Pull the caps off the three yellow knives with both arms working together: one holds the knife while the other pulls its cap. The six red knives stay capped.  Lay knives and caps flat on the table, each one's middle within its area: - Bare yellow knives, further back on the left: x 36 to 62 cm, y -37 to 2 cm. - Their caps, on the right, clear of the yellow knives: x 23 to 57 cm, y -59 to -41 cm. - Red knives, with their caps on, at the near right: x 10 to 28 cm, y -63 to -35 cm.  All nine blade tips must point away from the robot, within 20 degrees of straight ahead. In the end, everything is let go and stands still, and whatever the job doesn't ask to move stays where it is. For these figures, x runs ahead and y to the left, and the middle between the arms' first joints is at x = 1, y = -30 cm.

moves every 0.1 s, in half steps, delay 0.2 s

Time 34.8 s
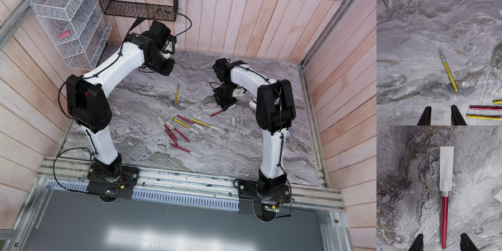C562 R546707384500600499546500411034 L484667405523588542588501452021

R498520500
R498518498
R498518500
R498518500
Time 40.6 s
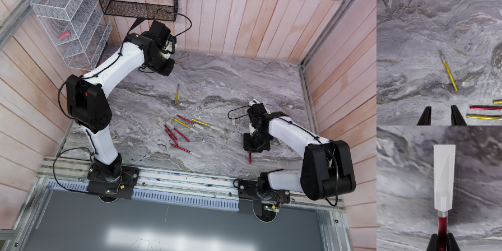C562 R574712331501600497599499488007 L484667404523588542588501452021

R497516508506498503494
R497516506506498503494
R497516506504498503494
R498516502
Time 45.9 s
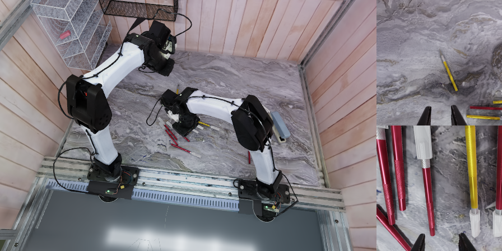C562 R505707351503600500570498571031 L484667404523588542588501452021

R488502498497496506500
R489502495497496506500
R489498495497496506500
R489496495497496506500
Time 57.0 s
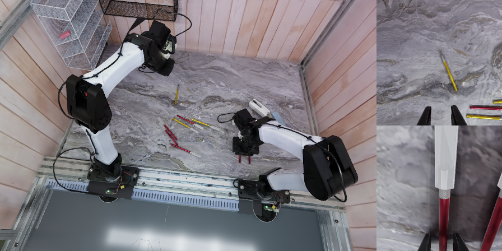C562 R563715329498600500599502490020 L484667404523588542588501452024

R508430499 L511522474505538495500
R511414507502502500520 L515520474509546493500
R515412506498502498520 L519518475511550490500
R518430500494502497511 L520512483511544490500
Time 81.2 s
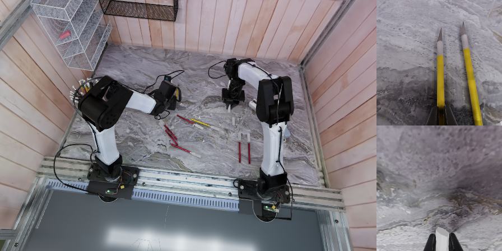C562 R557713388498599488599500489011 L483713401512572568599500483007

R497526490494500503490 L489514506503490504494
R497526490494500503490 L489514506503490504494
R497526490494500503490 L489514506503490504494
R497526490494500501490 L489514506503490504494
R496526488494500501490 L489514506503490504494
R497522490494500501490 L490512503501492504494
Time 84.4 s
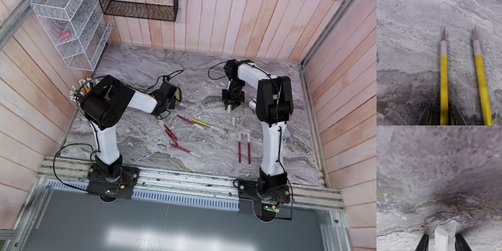C562 R558715387499599487599500489024 L481713402506571570599503489021

R497428496 L510420497499504496500
R500418498502510502500 L518408498501512494500
R503416496502518502500 L527402502503520490500
R510424487502532502500 L531426494497534490500
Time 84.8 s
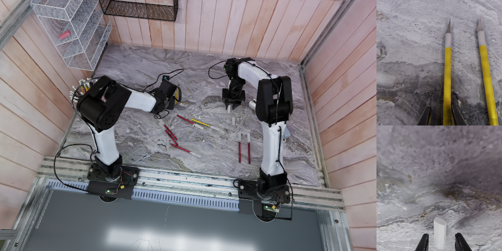C562 R558711387499599484599499489024 L479710400503575566599506488021

R515424488506544503500 L535446487491544493500
R517426490508552503500 L536458485489552495500
R518430485508556503500 L540458485489558495500
R516438486506558501500 L544454484491560495500
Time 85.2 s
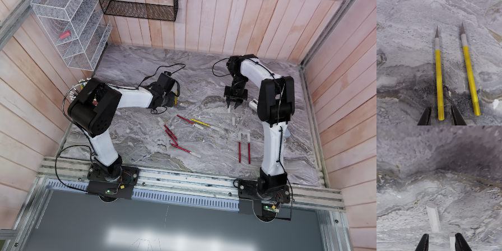C562 R560707385497598483596498473024 L481706397512580558596505474021

R516442484506560501500 L546450484491562495500
R514442486508560501500 L548450481494562497500
R516442486508560501500 L546454482494562497500
R515440492512560502500 L541460478492562499500
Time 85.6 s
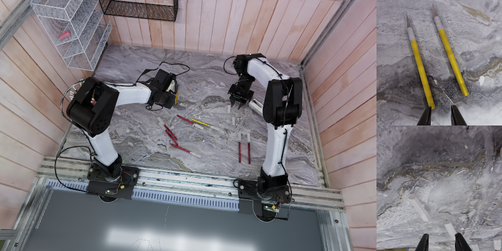C562 R564704382494598483585496448024 L484706394522587545587503450021

R515442494512560502500 L538468479490562501500
R515444494512560500500 L537474477491562505514
R516444496512560500500 L535478473491562505514
R516446496512560500500 L534478471491562507507
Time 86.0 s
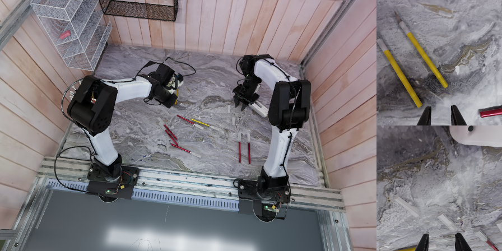C562 R567701379490598485568495427024 L488704391529591531570502429027

R515446494512558500500 L536476469493562505500
R512450496510548501500 L536478469493562507500
R508454499510538501500 L536478467493562507500
R502458502510524503500 L538478467493564507500
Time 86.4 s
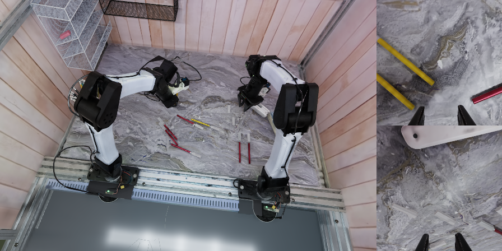C562 R570698378488599488546495412024 L490704388527595517550501414034

R500462502510516503500 L538478465495562509500
R501462504512510500500 L536478465495562509500
R501460504512506500500 L533478463495562509500
R501460504512504500500 L530480468497560510500
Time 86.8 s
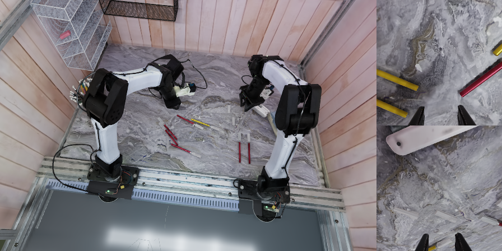C562 R570698377487599489539495408024 L494704383522597505525500403034

R500460502512504500500 L526482468500560512500
R499460504510504501500 L526482468502560512500
R498460502510504501500 L524482471502560514500
R499460504510504503500 L525482472504558514500
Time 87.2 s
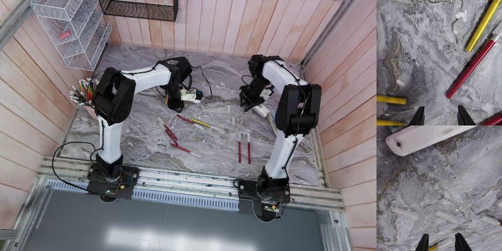C562 R570698377487599489538495408024 L498704379514599498497499400034

R499460504510504503500 L523482475506558513500
R501460504510504501500 L521484473506556513500
R501460504510504501500 L521484475508556513500
R501460504512504500500 L518492481505544507500
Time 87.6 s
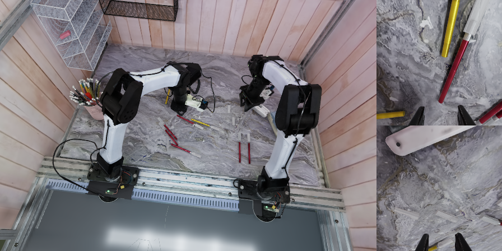C562 R570698377487599489538495408024 L501704375503600497470498404034

R501460504512504500500 L515498488504532503500
R501460504510504501500 L511502494504522499500
R500460502510504501500 L512502496504518497500
R500460502510504501500 L514506496501514496500
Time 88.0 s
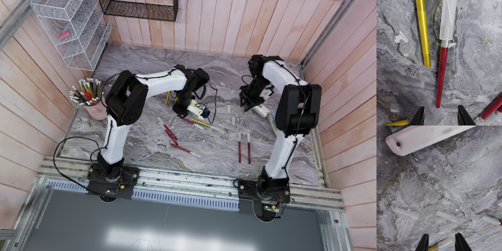C562 R570698377487599489538495408024 L501705373497600499455497411034

R500460502510504501500 L513510494501510496500
R500460502510504501500 L513510494499508494500
R500460502510504501500 L513504494499506494500
R500464502510502501500 L516498496501506492500
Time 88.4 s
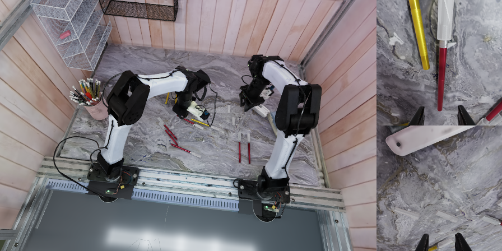C562 R570697378487599490538496408024 L501708373495600500452497412034

R500476502506502501500 L514494496501506492500
R500490500 L513494494501506494500
L513492494499506494500
L513490494499506492500
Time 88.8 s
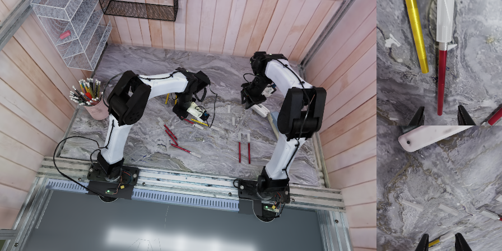C562 R570693378487599495537500407024 L501709373495600500452498413034

L513490494499506492500
L513490494499504492500
L513490494499504492500
L513490494499504492500
L513490494499504492500
L513490494499504492500
L513490494499504492500
L513490494499504492500
L513490494499504494500
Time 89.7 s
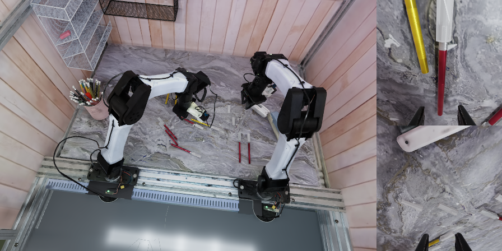C562 R570693377487599494537499407024 L502709373495600500451498413034

L509490495499502494500
L506490497
L504490499
L504490499
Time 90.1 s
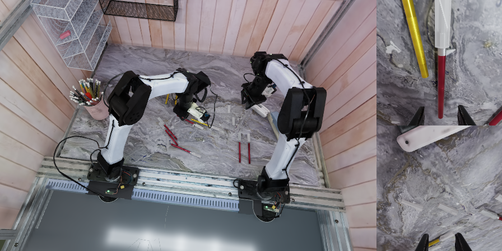C562 R570693378487599494537500407024 L503709372497600499450498414034

L502490500
L502490500
L502490500
L502490500
L502490500
L502490500
L504496499
L504502497502502498500
L504506497
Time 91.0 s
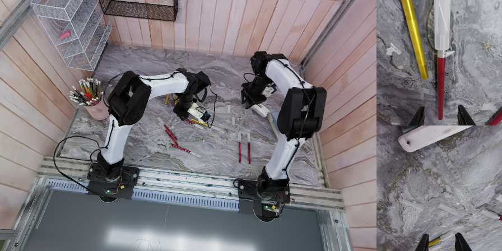C562 R570693378487599495537500407024 L503708372498600499450498414034

L504512497
L506512499
L504510499
L504512501
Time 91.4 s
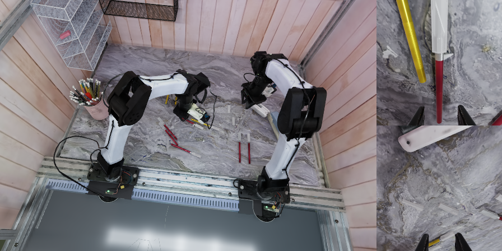C562 R570693378487599495537500407024 L503710371498600499449498414034

L504516501
L502518502
L502522500
L502524500
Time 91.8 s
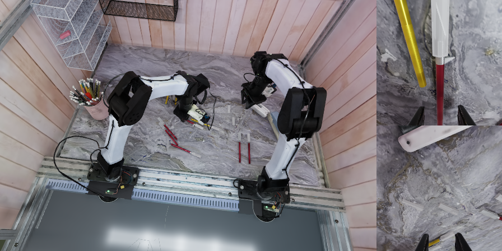C562 R570693378487599495537500407024 L503711372499600500449499414034

L502526500
L502530500
L502532500
L500534500
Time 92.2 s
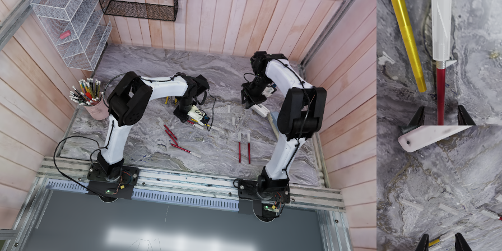C562 R570693378487599495537500407024 L503713372500600501449500414034

L500538498
L498542498
L497544496
L500500500500500500500
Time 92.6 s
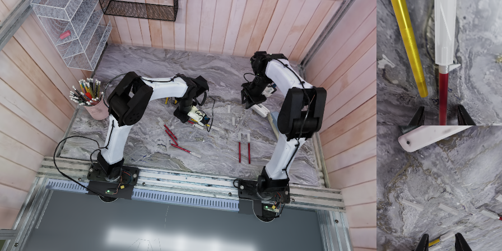C562 R570693378487599495537500407024 L504715372501600501449501414034

L500500500
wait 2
L502502502500500500466
L502502502500500500466
L502502502500500500487
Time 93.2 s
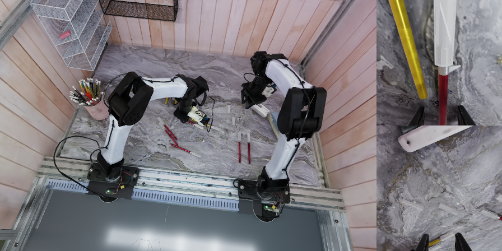C562 R570693378487599495537500407024 L504714372501600501449501414013

L502502502500500500494
L502502502500500500494
L502502502500500500494
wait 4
L502492502
L502482502
L500460500
L496440497
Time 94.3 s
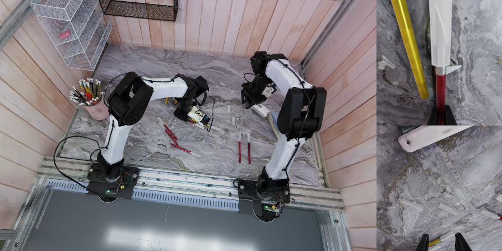C562 R570693378487599495537500407024 L505714372501600502449502414007

L497430490498494502494
L498426484500488500494
L500442472500474500494
L505458463498462500494
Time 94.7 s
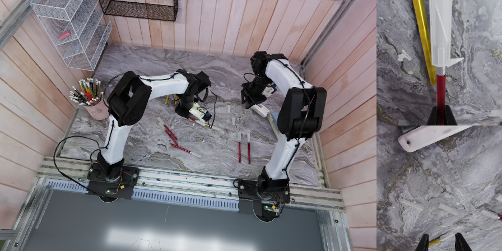C562 R570693378487599495537500407024 L506707373501600502449502414007

L509476460498450502494
L513484460498442502494
L515486462500438500494
L515486464502436500494
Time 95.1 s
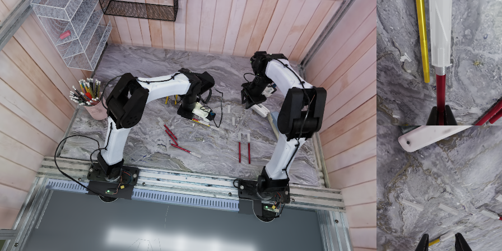C562 R570693378487599495537500407024 L508704367500600501465501406007

L514488466502434500494
L512488466502434500494
L512490466502434500494
L509490464502434502494
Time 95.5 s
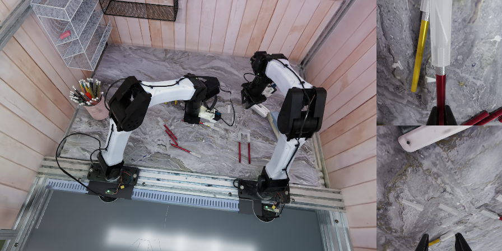C562 R570693378487599495537500407024 L512704361500600501491501400007

L509492464502434502494
L509492464500434502494
L510494466500434502494
L510494468500432502494
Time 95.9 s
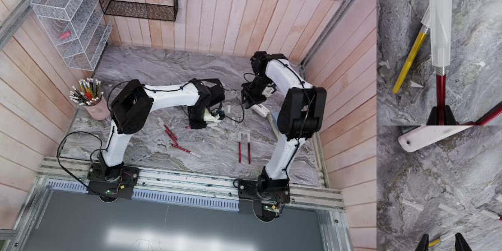C562 R570693378487599495537500407024 L516704355500600501519501402007

L514494468502434502494
L516496466502434502494
L518498467502434502494
L516500468500434502494
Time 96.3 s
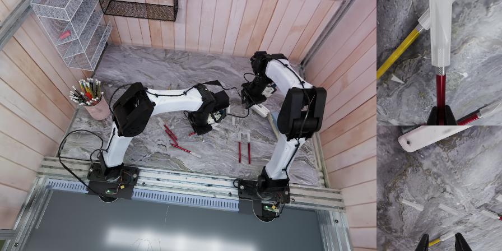C562 R570693378487599495537500407024 L519704349499600500545501411007

L514502470500432502494
L514506470501432504494
L514510468501434504494
L514512468501434506494
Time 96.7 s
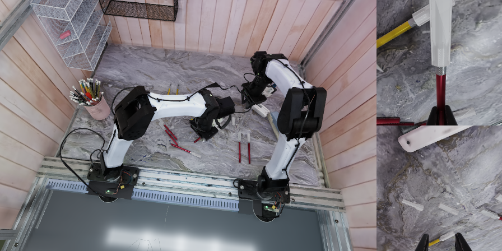C562 R570693378487599495537500407024 L523703343501600500569499427007

L514512468501434506494
L514510472501434504494
L512510470501434504494
L512510470501434506494
